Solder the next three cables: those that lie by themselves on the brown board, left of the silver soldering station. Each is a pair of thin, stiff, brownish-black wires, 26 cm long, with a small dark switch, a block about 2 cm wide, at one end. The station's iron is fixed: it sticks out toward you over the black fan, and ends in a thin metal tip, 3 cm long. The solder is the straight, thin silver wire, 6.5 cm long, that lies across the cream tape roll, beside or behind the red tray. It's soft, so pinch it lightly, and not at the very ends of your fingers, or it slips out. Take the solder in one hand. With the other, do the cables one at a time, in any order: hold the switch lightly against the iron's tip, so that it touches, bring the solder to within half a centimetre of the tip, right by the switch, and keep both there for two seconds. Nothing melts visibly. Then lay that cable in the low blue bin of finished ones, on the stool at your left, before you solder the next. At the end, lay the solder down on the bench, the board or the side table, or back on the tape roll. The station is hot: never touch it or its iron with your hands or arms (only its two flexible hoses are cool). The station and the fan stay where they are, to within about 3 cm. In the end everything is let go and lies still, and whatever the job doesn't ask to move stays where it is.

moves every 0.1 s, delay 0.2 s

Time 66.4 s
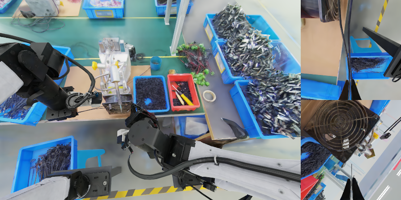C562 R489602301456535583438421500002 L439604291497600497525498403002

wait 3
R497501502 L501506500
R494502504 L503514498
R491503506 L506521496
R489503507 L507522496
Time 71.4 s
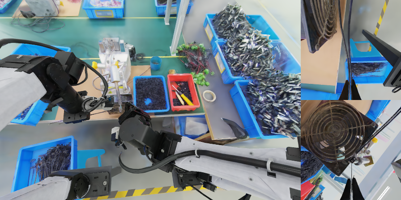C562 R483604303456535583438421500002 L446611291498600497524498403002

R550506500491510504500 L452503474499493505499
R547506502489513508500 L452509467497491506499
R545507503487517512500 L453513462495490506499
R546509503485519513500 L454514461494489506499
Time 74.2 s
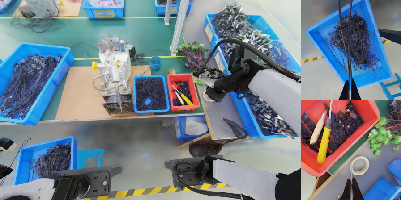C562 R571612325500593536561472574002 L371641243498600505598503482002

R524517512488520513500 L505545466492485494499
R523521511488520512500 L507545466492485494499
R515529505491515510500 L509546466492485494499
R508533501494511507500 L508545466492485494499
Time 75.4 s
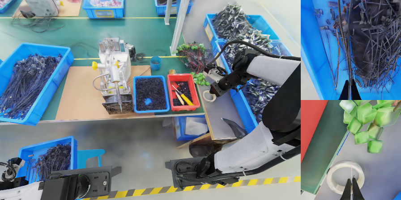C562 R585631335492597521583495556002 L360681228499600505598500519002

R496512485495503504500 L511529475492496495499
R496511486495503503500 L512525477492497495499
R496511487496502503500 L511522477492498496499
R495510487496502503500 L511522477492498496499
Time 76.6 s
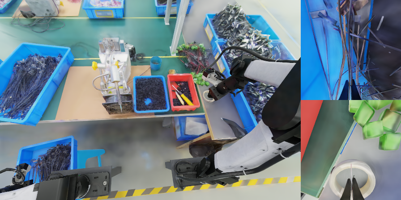C562 R584635332490598517585500553002 L356699222498600505597500525002

L516509481492500495499
L516507482492500495499
R500500500500499500515 L516507482493500495529
R500500500500499500515 L517507482492500495529
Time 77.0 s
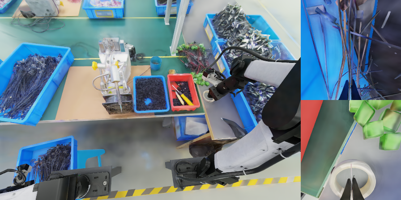C562 R584635332490598517585500553002 L356700222499600505597500526002

R500500500500499500508 L518508482493500495517
L517507484493500495500
L514505487493500496500
L511502492495501497500
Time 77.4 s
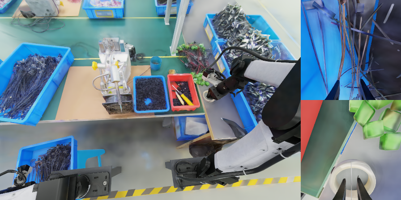C562 R584635332489598517585500553016 L357701220500600504597499526029

L508501495497500498500
L504501498
hold
hold
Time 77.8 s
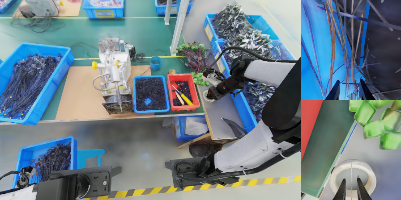C562 R584635331489598517585500553016 L360702217503600499597498525029

hold
R500489500 L500490500
R500478500 L500480501
R502459505 L499462500
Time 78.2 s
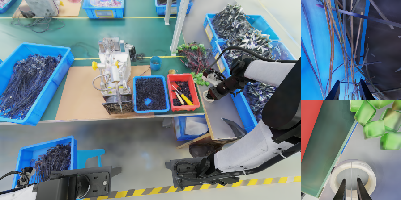C562 R584635331489598517584500554016 L360702217503600499597498525029

R505440513506500497500 L496446500
R507430518509501496500 L494434504
R507428517510501496500 L493429509500500504500
R506444515509501496500 L491439511499500505500
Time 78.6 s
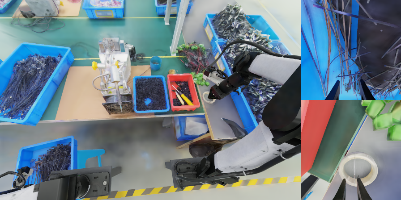C562 R583628328486599509584507554016 L363693218506600499596494526029

R505460512508501496500 L489454511499500505500
R503471509507501497500 L492468511500500504500
R503475508506501497500 L496475510
R503474508507501497500 L495476509500498503500
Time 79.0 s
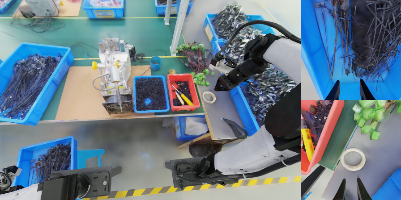C562 R584615330487599512584505554016 L363677219505600499597496525029

R503476509507501497500 L492478508500498504500
R503478508506501497500 L491479508500499504500
R503479508507501497500 L493480507500499504500
R503481508507501497500 L493479508500499504500
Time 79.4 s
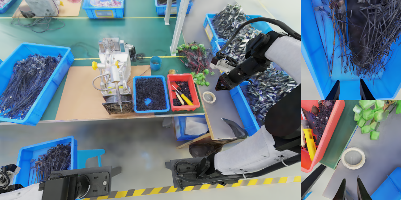C562 R584613330487599511584505554016 L364674221505600499597495525029

R503481507506501497500 L493478508500499504500
R502482506506501497500 L492479508500499504500
R502483506505501498540 L492482506500499503540
R501489503503500498540 L493485505500499503540
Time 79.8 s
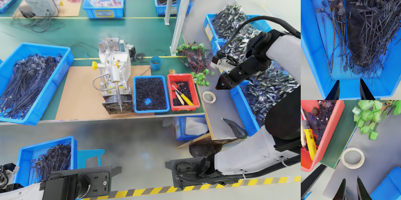C562 R584612330487598512584504554016 L365672221505600499597495525029

R501496502501500499540 L492486505500499504540
R500501501500500500538 L490486505500499504523
R500501500500500500527 L491486505500499504511
R500501500500500500509 L490486504500499504500
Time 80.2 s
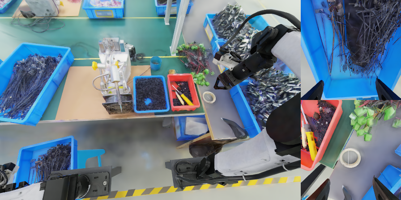C562 R584608332489598517584500554075 L365671222506600499597494525086

L491488503500499504500
L495493502
L498498502
hold
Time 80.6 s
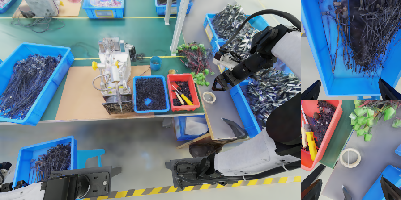C562 R584608332489598517584500554091 L363668223503600498597498526091

hold
hold
hold
hold
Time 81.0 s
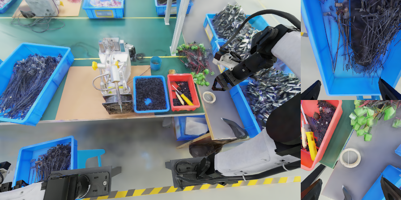C562 R584608332489598517584500554091 L363667223502600498596498526091

hold
hold
hold
hold
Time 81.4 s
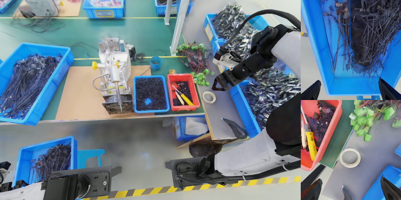C562 R584608332489598517584500554091 L363667223502600498596498526091

hold
hold
hold
hold
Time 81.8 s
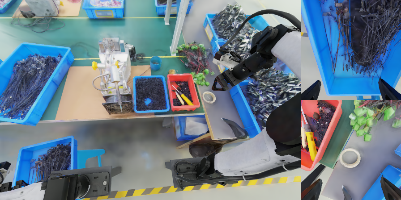C562 R584608332489598517584500554091 L363667223502600498596498526091

hold
hold
hold
hold
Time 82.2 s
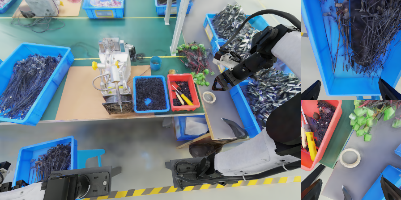C562 R584608332489598517584500554091 L363667223502600499596498526091

done
